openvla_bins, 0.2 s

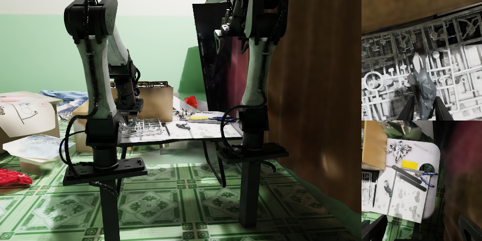R 191 -268 1038, -14 72 68, 96 -6 26, 94. L -186 6 1016, 3 74 67, 100 3 -7, 27. Camera 315, -1 -97 -26

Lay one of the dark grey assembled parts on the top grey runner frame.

128 128 128 128 128 128 255 128 128 128 128 128 128 18
